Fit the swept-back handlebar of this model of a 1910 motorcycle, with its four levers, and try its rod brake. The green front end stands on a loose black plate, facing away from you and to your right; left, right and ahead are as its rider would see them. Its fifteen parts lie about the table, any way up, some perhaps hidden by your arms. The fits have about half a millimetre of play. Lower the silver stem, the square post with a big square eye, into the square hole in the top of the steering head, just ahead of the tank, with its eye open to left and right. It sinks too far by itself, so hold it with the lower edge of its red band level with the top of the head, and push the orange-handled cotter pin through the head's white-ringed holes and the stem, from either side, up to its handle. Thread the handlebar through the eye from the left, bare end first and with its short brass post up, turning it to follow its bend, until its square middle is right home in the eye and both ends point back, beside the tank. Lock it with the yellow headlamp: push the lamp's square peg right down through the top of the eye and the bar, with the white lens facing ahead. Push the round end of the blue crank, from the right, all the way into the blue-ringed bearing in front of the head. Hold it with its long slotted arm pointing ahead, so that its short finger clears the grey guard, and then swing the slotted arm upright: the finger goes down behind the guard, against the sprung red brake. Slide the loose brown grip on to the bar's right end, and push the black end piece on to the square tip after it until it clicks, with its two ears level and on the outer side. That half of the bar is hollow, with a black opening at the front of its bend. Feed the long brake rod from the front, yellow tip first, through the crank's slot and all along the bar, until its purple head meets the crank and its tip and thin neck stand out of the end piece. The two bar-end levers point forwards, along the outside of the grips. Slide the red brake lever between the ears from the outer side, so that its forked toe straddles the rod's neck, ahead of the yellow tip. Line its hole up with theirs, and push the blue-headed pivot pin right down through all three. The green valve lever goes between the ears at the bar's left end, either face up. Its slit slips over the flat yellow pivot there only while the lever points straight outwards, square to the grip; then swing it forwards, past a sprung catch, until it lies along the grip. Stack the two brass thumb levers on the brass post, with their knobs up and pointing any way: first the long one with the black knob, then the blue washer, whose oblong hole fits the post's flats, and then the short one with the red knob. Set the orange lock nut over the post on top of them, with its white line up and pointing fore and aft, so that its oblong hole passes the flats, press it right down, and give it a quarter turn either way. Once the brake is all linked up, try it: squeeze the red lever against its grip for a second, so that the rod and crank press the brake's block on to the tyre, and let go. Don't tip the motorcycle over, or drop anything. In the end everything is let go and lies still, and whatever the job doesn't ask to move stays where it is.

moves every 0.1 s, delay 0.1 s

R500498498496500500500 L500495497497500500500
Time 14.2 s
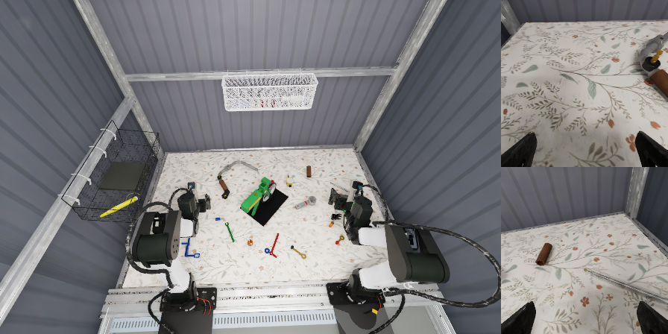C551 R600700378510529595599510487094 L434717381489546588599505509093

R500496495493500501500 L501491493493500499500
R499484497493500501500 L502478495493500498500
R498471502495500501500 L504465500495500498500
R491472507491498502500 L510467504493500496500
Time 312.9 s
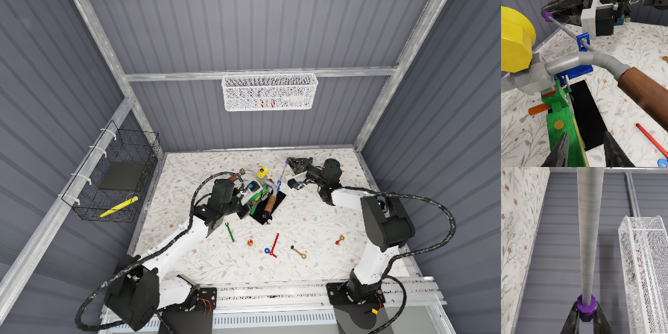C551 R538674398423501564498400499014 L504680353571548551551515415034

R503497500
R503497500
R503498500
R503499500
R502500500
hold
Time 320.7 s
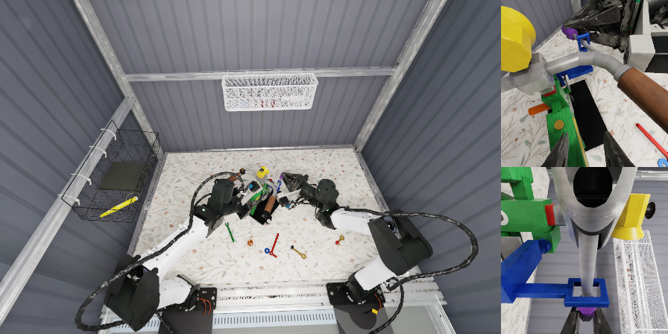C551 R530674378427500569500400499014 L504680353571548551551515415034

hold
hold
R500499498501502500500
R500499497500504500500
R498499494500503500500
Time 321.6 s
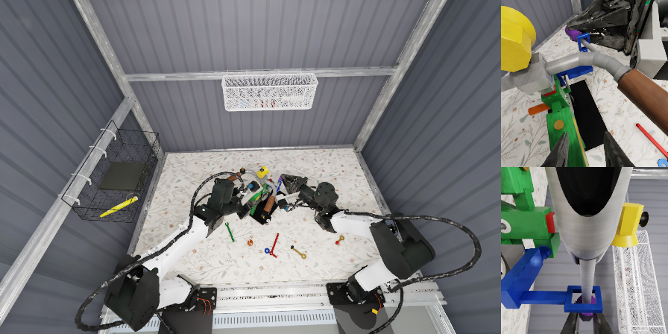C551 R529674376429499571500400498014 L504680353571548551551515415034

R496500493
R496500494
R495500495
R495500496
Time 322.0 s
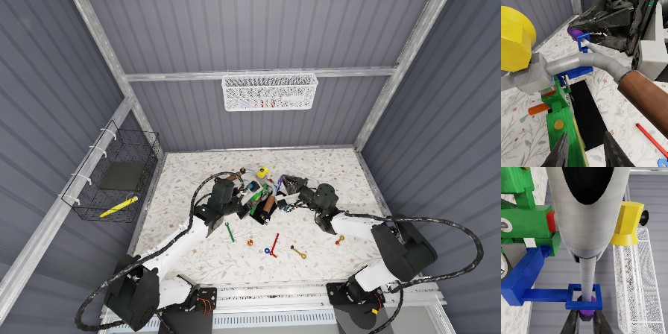C551 R530674375431499573500400499014 L504680353571548551551515415034

R495500496500497499500
R495500495500497499500
R495500495500497499500
R495500496500497499500
R495500496500497499500
R495500496
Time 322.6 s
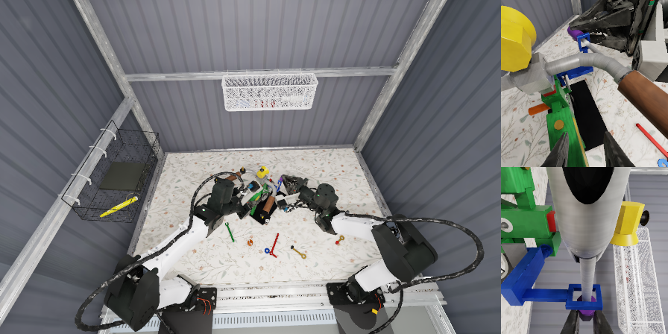C551 R530674375431500573499400499014 L504680353571548551551515415034

R495500496
R496500497
R496500498
R497500499
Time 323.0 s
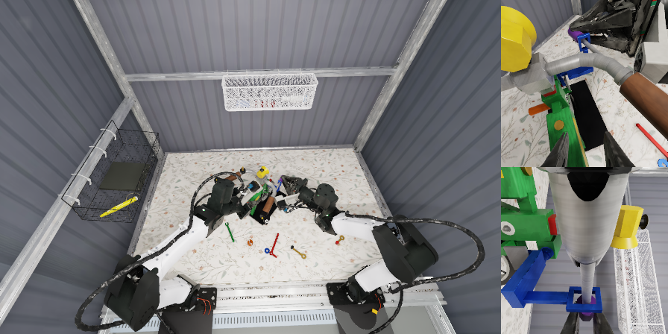C551 R529674374430500571499400499014 L504680353571548551551515415034

hold
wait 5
R501500499500503501500
R502501497499505501500
R502501497499505501500
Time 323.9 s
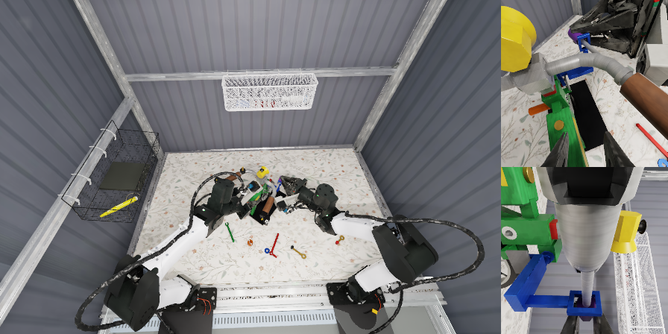C551 R528674374430500571499400499014 L504680353571548551551515415034

R503501497499504501500
R503501499499503501500
R503501499499503501500
R503501499499503501500
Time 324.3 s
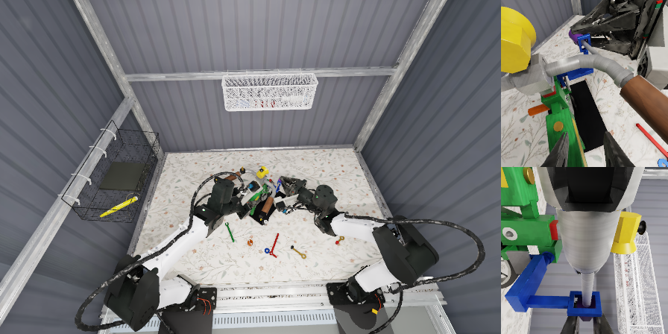C551 R528674373430500572499400499014 L504680353571548551551515415034

R503501499499503501500
R504501500499503501500
R503501501
R503501501
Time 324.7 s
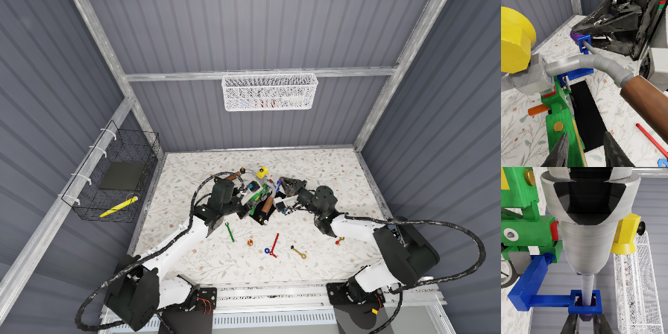C551 R528674372431500573499400499014 L504680353571548551551515415034

R503501502
R503501502
R502501502
R502501502
R501500501499501500527
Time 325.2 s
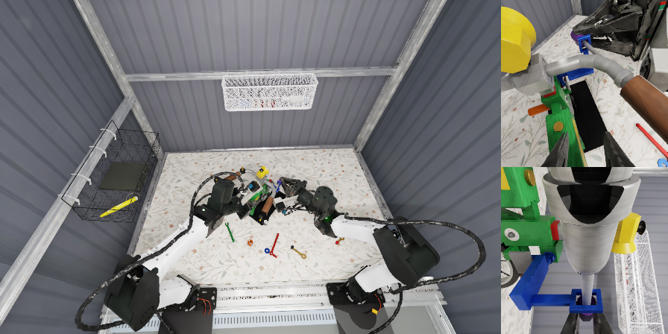C551 R528674372431500573499400500014 L504680353571548551551515415034

R501500501499501500527
R500500501500501500515
hold
R507503494497500499500
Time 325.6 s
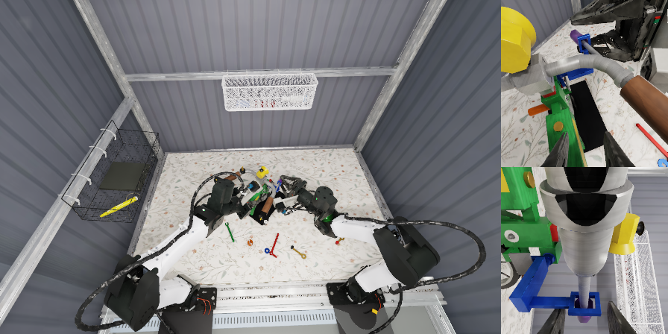C551 R528674372431500573500400500040 L504680353571548551551515415034

R512506487496500500500
R521506488492502501500
R528506494488504503500
R529504508484506505500
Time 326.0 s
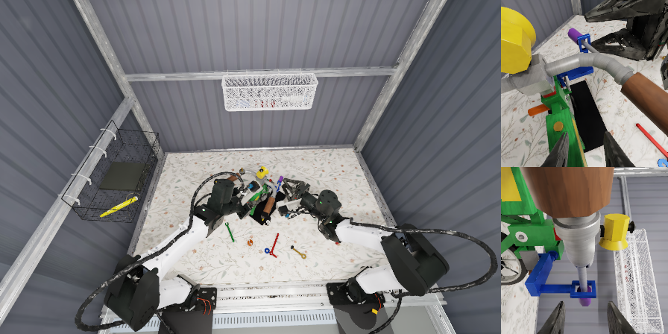C551 R531673367431501573503400503040 L504680353571548551551515415034

R532504519480509507500
R531505525477510508500
R531499527476510509500
R530494526476510511500 L500488504501497499500
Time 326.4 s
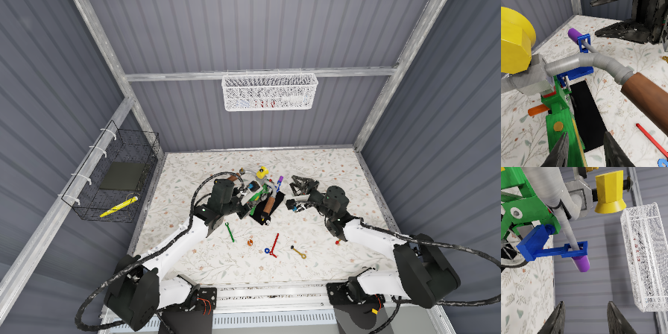C551 R541672373439509579512403521040 L504680353571548551551515415034

R529496522476510511500 L500476508502495497500
R526501518474509511500 L501463511502491495500
R524505516473509510500 L501452514502488494500
R523505513474509510500 L508452513498487495500
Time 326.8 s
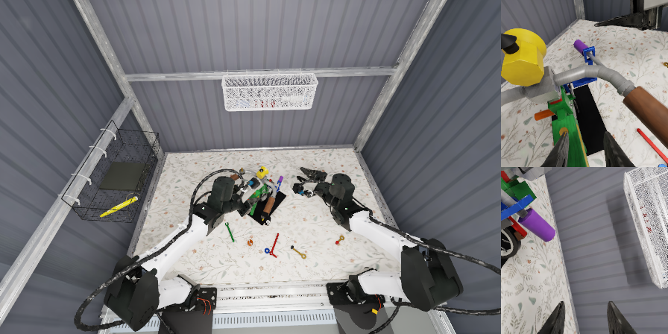C551 R548669379446520582526411538040 L505673355570545555555515418034

R521505510476509509500 L514455512494486495500
R518507507480507507500 L513468510492488497500
R518506505480507507500 L519484507486488499500
R520503506481508508500 L524494503481488501500
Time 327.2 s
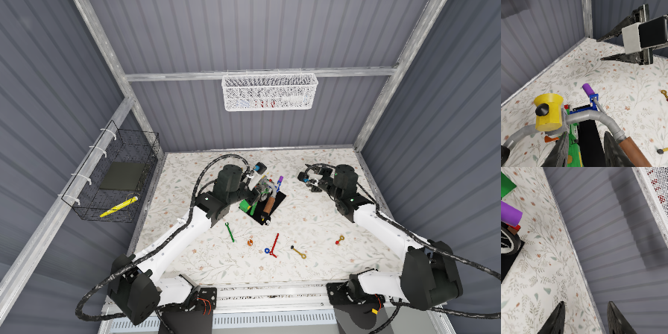C551 R553669381450530581536422551040 L512658358568543559562509422034

R517501505484507506500 L522497501483489501500
R517501505484507506500 L523503496481488502500
R517503503484507506500 L523510493478487504500
R515503504487506505500 L516508496482488504500
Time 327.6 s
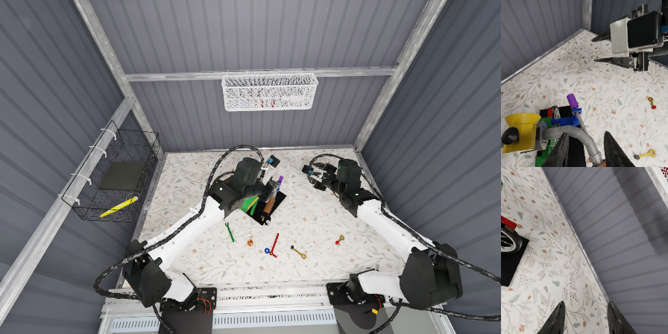C551 R557667382454537580545432558040 L524657356565553555566497425034

R515503503488505505500 L518513491482489505500
R514503503488505504500 L517517486481487507500
R512502503490504503500 L514512490485488506500
R511500504492503503500 L518516485485489507500
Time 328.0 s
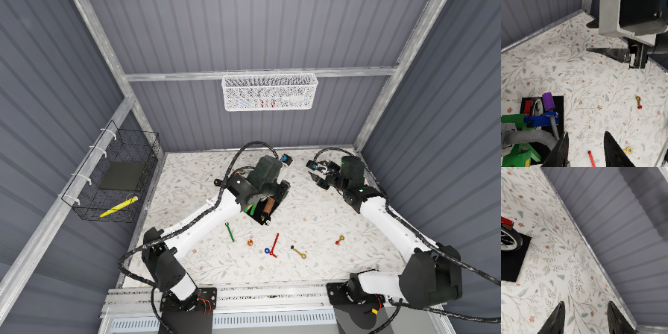C551 R560666382456542580551439560040 L534659352560564549570487430034

R510501504493503502500 L516521483484489509500
R510500504493503502500 L514518486486489509500
R508500504495502501500 L513525482486490510500
R507501504496501501500 L509532480486491512500
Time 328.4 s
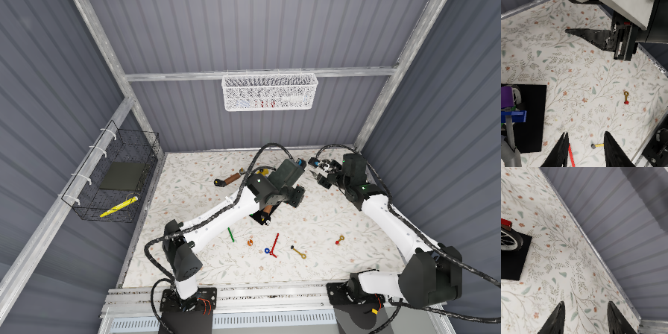C551 R561665382457544579554442561040 L543664346553573542575482436034

R507502504497501500500 L506530483488491512500
R506502504 L503536485488492513500
R505501504 L498540486487492514500
R504501503 L495539488488492514500
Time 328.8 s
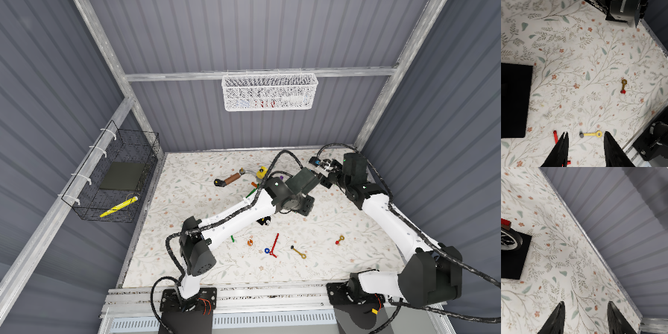C551 R562666383458545579555443562040 L547674340544583534579482441034

R502500502 L493542487488492514500
L491543485487493515500
L490541486488494514500
L487543486488494515500
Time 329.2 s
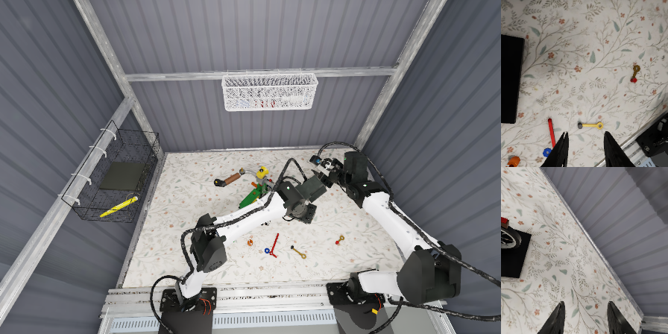C551 R562666383458546578555444562040 L547686336533591526584485447034

L484544485488494516500
L483540485488495515500
L476542486488496516500
L469544488488496517500
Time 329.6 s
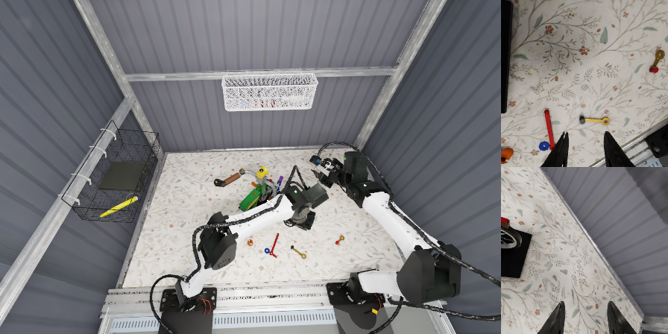C551 R562666383458546578555444563040 L546697333523596517586488451034

L469538490490496516500
L464534493491496515500
L460528499492496513500
L459522501493496511500
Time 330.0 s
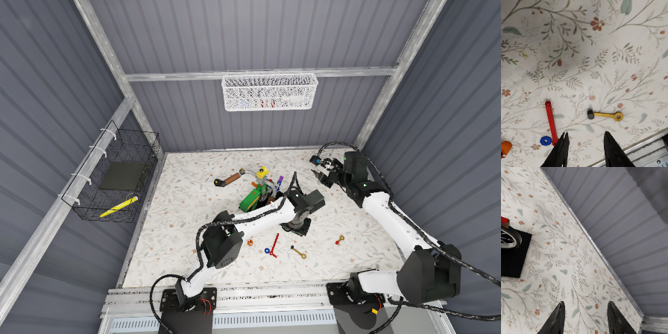C551 R562666383458546578554444563040 L539707330512599509588493453034

L465515502495496509500
L473508501497498506500
L478504499498499504500
L480501499499499504500
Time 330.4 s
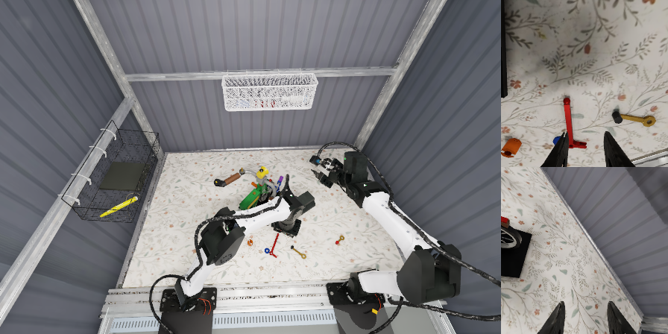C551 R562666383458546578554444563040 L532714331506600504590497457034

L483496500
L485496500
L484497499
L483499498499500504500
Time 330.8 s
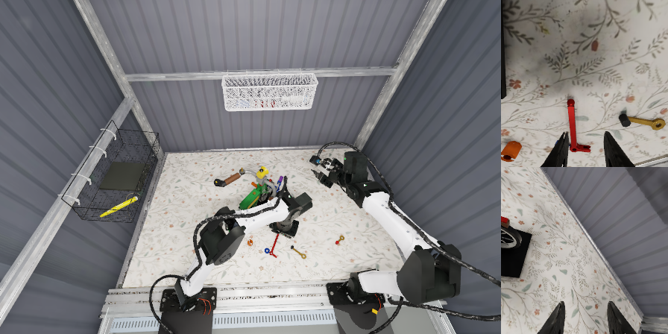C551 R562666383458546578554444563040 L531715331505600504590497457034

L483500499499500504500
L484499499499500504500
L484498498499500504500
L486496498499500504500
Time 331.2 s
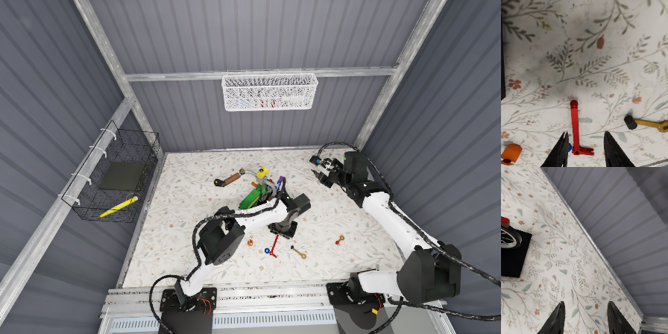C551 R562666383458546578554444563040 L530717331505600503590497457034

L487495499499500504500
L487494499499500504500
L487494499499499504500
L488494498500499503500
L490495498
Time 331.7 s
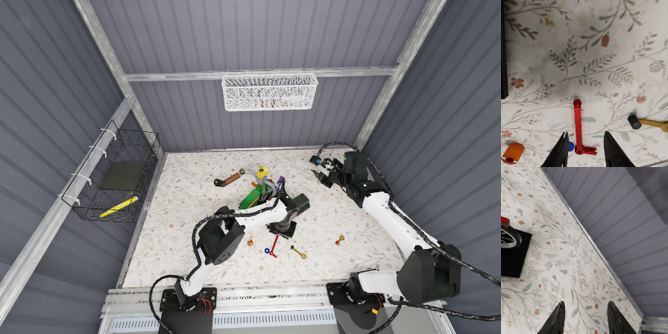C551 R562666383458546578554444563040 L528716331504600502591498458034

L493496498
L496499499
L497502500
L498503500
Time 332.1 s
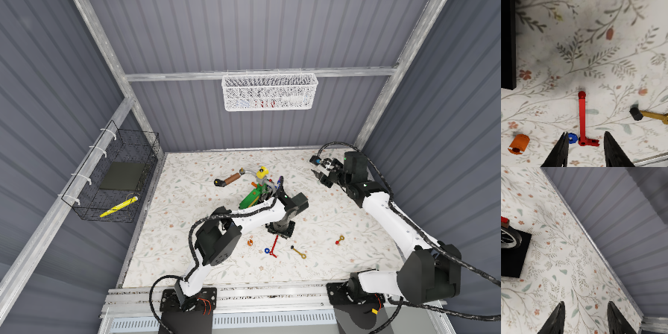C551 R562666383458546578554444563040 L527715330503600502591498458034

L499503501
L500502501
hold
hold
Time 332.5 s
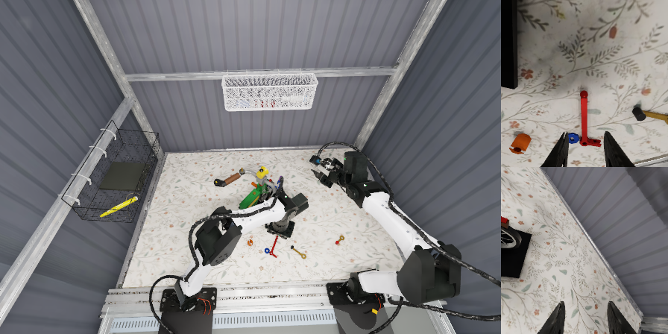C551 R562666383458546578554444562040 L527715330503600503591499458034

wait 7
L502507502
L504513504500500498500
L503520504
L500524503
L500521501
L501519501
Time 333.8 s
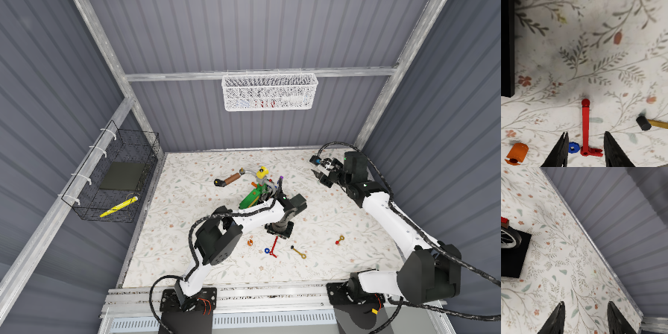C551 R562666383458546578554444562040 L526719331504600504591498459034

L502517500
L501517499
L501518498
L501518498498501501500
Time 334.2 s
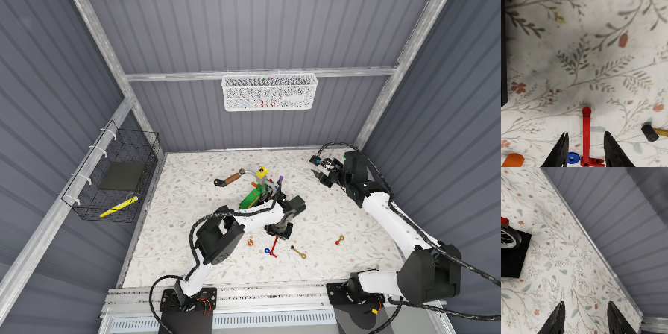C551 R562666383458546578554444562040 L527722332504600504591498459034

L500516498
L500515498
L499513497
L499512497
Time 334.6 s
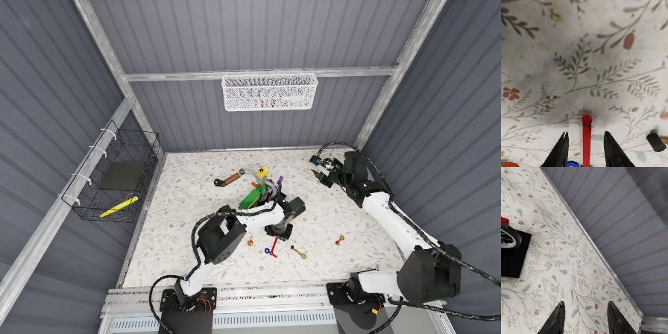C551 R562666383458546578554444562040 L527724332504600504591498459034

L499511497
L500509497
L500509497
L499508497
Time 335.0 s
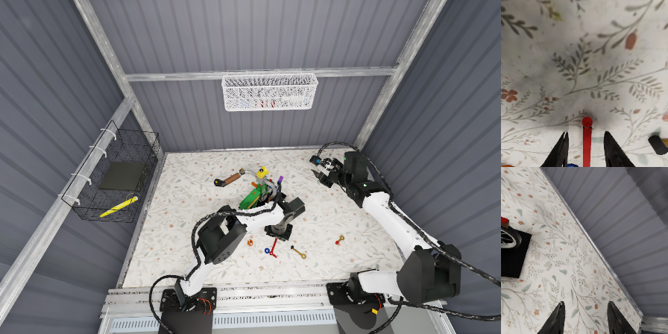C551 R562666383458546578554444562040 L527725332504600504591498459034

L499507497
L499505498
L500502499
hold
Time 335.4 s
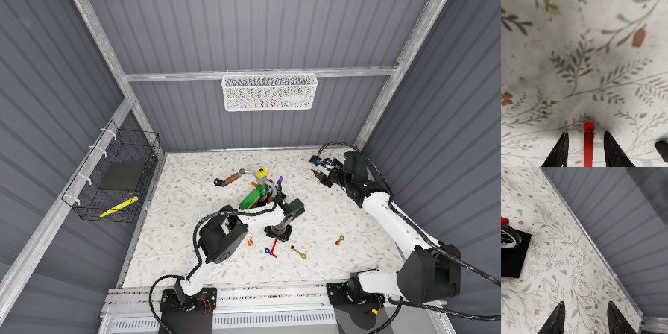C551 R562666383458546578554444562040 L526726331503600503591498458034

hold
L500501499500500501466
L501501499500500500466
L501501499500500500487
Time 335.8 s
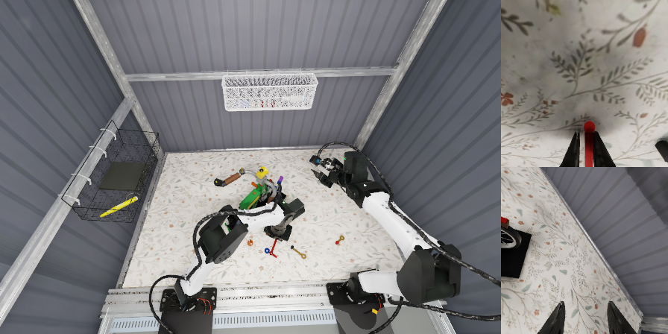C551 R562666383458546578554444562040 L526726331503600503591499458007

L501501499499500500494
L501501499500500500494
L501501499500500500494
hold
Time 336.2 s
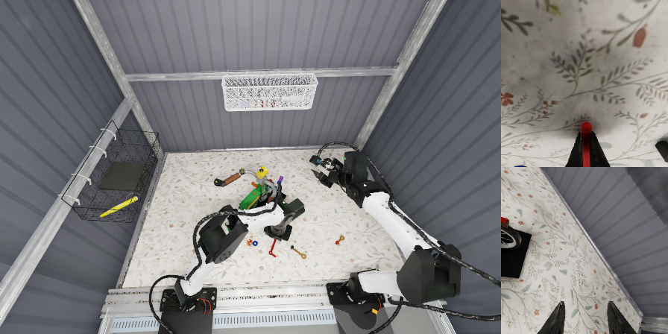C551 R562666383458546578554444562040 L526726331503600503591499458007

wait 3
L498495499499499501494
L497489498498498502494
L499481497499497501494
L501472497499495501494
L508463494501492499494
L516456491503489497494
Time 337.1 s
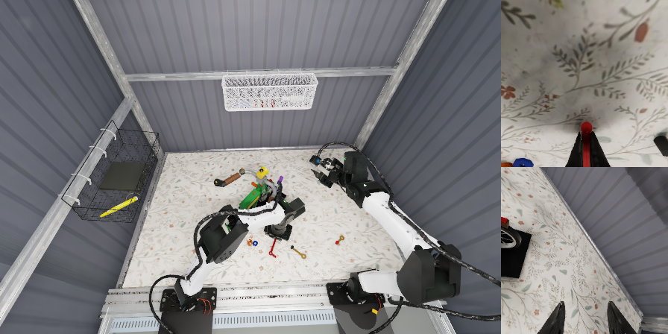C551 R562666383458546578554444562040 L527723331502600502592499461007

L520453484503488496494
L522450480504487495494
L516453483503488495494
L514450483503487494494
